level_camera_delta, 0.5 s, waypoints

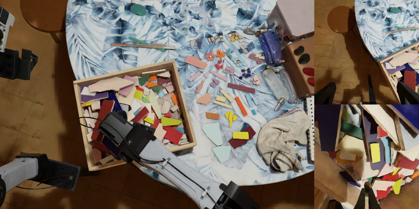R -50 878 90, 1 99 16, 32 -15 93, 7. L -346 657 275, 12 86 50, 97 0 -22, 92. Camera 984, 0 97 23, 100 0 0

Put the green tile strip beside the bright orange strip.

R563450541505520508496
